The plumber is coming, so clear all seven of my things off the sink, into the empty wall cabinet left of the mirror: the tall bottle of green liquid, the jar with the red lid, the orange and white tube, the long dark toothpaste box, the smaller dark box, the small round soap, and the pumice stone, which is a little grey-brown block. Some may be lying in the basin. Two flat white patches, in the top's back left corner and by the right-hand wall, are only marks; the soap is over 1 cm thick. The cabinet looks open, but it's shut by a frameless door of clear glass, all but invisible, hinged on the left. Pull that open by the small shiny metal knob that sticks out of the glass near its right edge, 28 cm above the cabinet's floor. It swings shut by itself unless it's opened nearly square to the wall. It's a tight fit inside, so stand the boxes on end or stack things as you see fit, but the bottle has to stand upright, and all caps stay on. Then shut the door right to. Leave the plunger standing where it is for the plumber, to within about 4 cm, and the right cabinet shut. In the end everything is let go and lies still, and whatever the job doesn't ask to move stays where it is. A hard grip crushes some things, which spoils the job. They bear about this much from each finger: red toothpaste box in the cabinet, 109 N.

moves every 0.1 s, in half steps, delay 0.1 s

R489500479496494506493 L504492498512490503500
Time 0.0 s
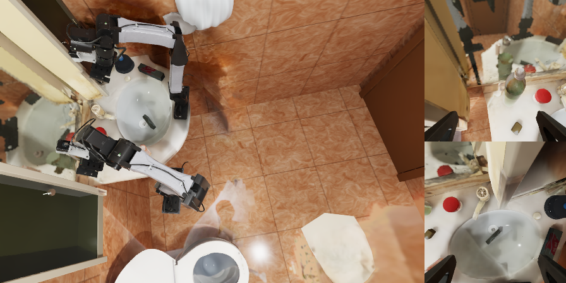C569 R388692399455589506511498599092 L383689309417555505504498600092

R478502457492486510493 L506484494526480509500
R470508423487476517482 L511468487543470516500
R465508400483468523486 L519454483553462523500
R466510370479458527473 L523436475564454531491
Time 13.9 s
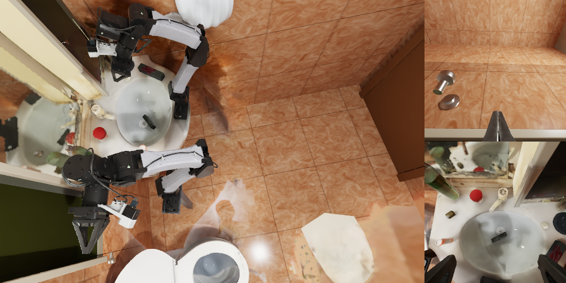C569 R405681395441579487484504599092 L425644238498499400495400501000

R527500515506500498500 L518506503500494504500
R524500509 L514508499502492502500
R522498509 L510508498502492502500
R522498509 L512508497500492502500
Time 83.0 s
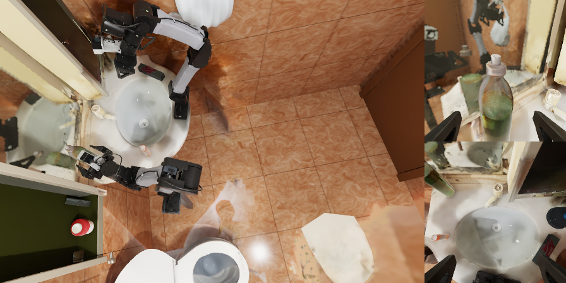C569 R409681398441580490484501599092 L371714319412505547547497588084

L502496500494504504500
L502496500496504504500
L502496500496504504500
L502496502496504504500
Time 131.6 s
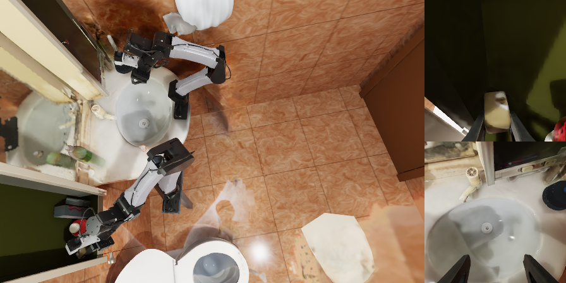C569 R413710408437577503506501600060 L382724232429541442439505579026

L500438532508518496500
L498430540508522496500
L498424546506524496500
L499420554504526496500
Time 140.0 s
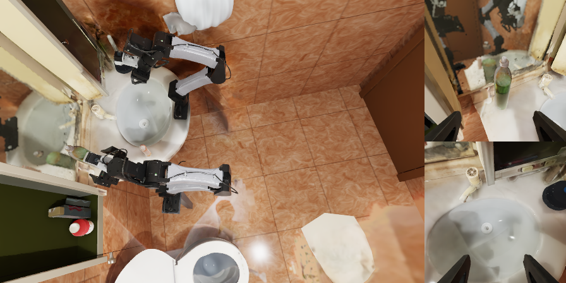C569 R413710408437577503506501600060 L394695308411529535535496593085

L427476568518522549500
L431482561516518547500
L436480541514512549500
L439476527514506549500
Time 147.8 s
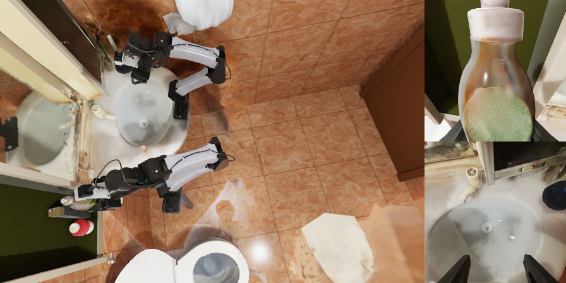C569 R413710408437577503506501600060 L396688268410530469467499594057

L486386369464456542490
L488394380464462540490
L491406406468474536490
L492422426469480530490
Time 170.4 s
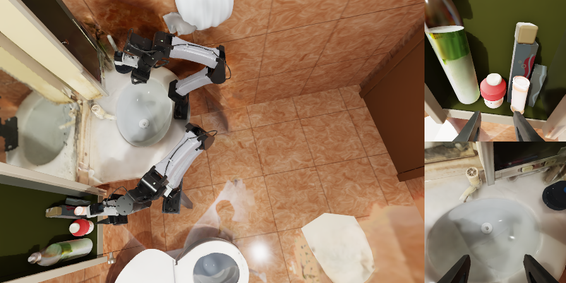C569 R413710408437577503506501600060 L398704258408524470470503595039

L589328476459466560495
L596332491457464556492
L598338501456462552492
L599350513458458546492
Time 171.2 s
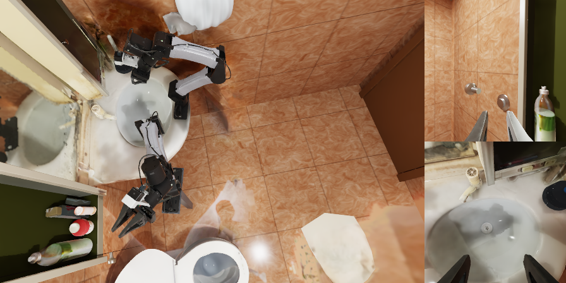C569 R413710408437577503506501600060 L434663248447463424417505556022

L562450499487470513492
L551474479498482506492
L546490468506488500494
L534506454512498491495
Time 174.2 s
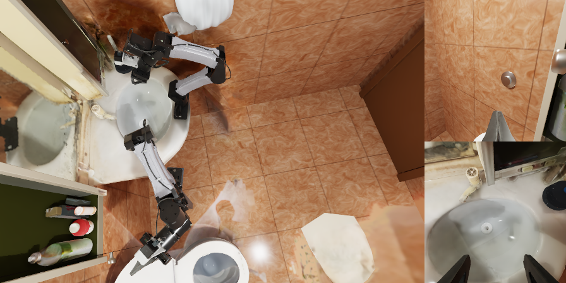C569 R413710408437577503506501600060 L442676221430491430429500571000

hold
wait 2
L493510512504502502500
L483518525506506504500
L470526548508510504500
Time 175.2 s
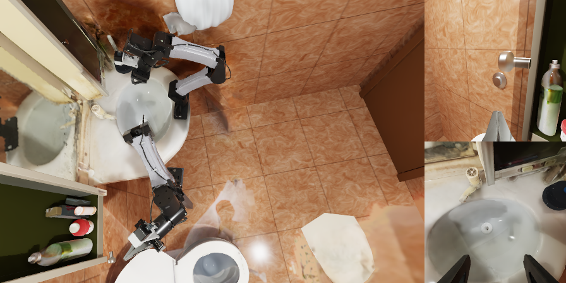C569 R413710408437577503506501600060 L437675232427489432431504573000

L446540593522520509500
L429536596518532503500
L420530594514540497500
L414540578514552497500
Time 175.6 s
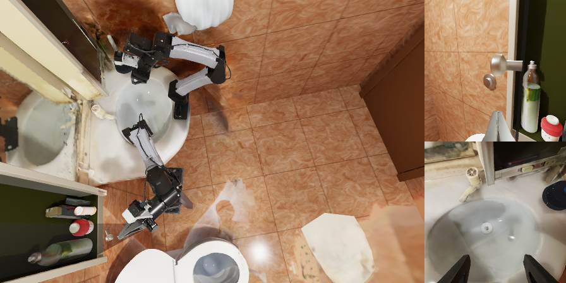C569 R413710408437577503506501600060 L429674247424487436435507575000

L415552562518560501500
L415554556518562501500
L419552554514558501500
L418538552506552500500
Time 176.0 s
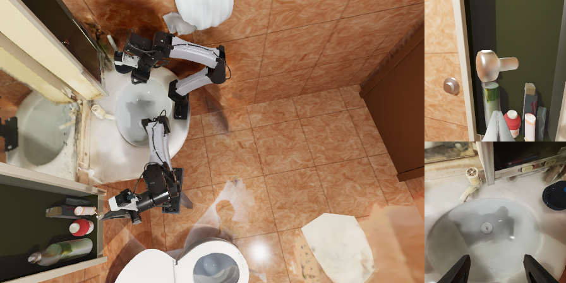C569 R413710408437577503506501600060 L413677260406488468467503594000

L418528550500548498500
L416526534500540496500
L413524520502530496500
L418522510502520494500
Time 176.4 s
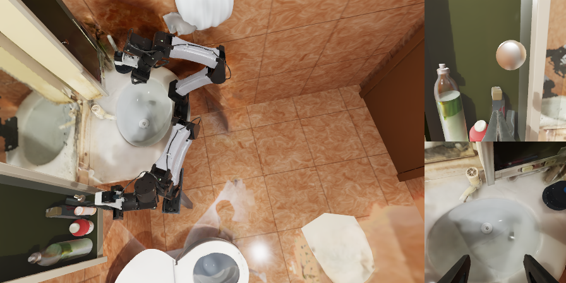C569 R413710408437577503506501600060 L401679268401487494494502600000

L426522506500510494500
L442516499498502496500
L452512496
L462510492494496498500
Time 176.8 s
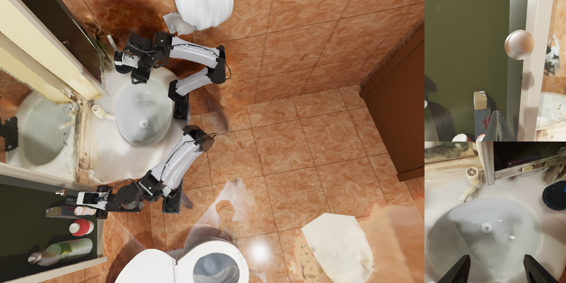C569 R413710408437577503506501600060 L388682272401490506506499600000

L466508492494496498500
L470508491496496500500
L474508493496496500500
L476508493496496500500
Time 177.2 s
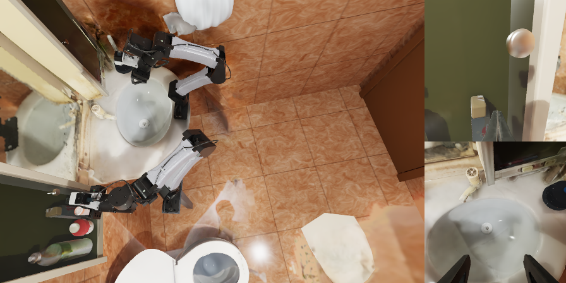C569 R413710408437577503506501600060 L384683272401490507507499600000

L476506495494496500500
L474510495496498498500
L472514497
L480512497
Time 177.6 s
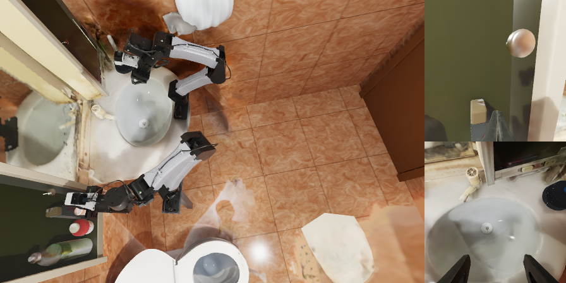C569 R413710408437577503506501600060 L381683272401490506506499600000

L484512497
L496510500
L506510502
L514510503
L520510505
L527524513502504492500
L531538519505506488500
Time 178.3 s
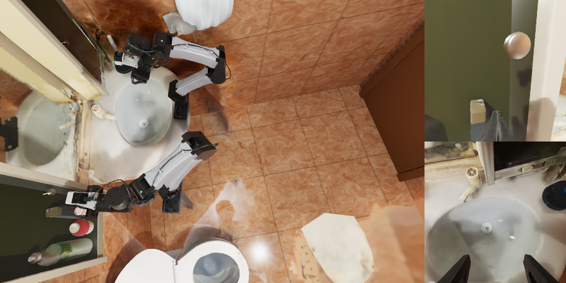C569 R413710408437577503506501600060 L382682272401489506506500600000

L543550526507508488540
L553558529507508488540
L551558522506502490540
L543550512506500492522
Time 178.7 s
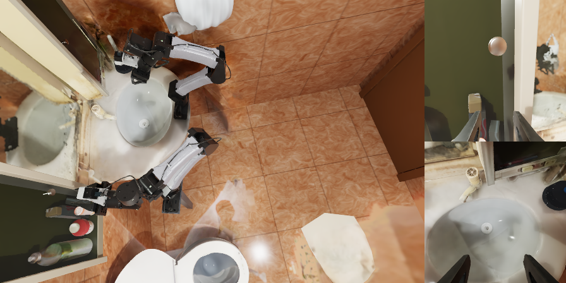C569 R413710408437577503506501600060 L390682275401488507506503600042

L522546507508500492514
L508548500511502489500
L498546500511504489500
L498542498511504489500
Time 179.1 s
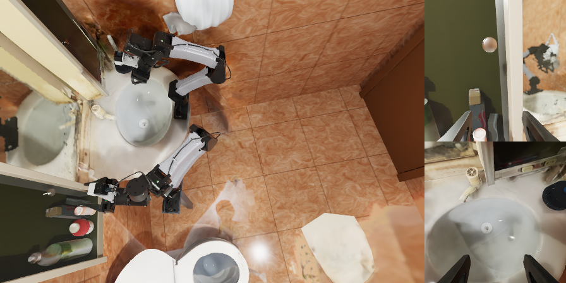C569 R413710408437577503506501600060 L395683277401487506505505600059

L498540498510502490500
L498540496510502490500
L498534498508500492500
L500520498504500496500
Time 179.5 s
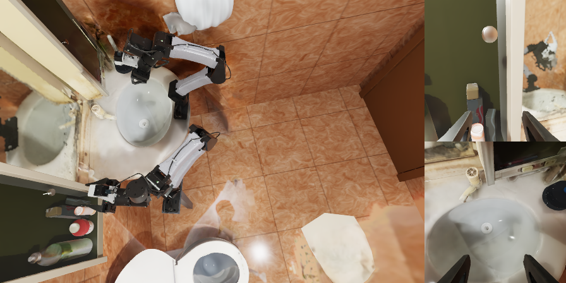C569 R413710408437577503506501600060 L394686277401490507506502600059

L500506500
hold
hold
hold
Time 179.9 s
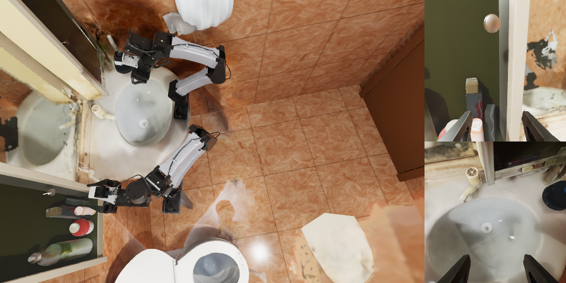C569 R413710408437577503506501600060 L394688277401491506507500600059

hold
hold
hold
hold
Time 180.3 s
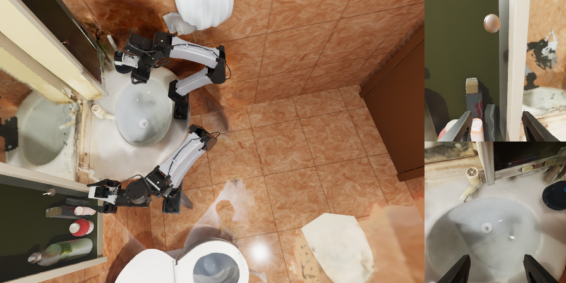C569 R413710408437577503506501600060 L394688277401491506507500600059

hold
hold
hold
hold
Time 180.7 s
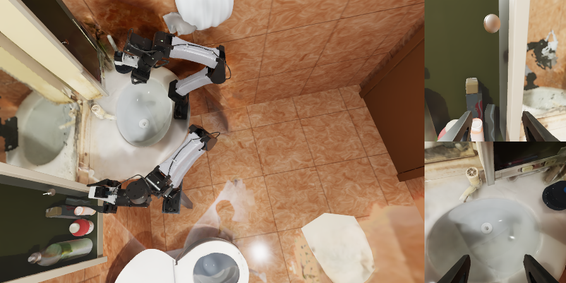C569 R413710408437577503506501600060 L394688277401491506507500600059

hold
hold
hold
hold
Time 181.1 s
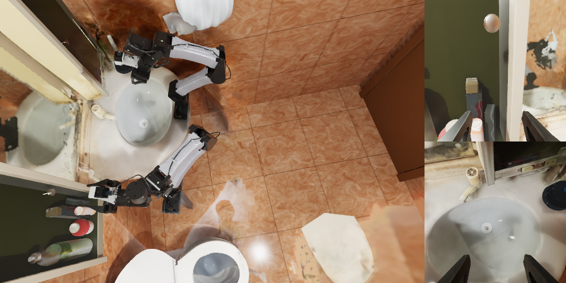C569 R413710408437577503506501600060 L394688277401492506507500600059

done
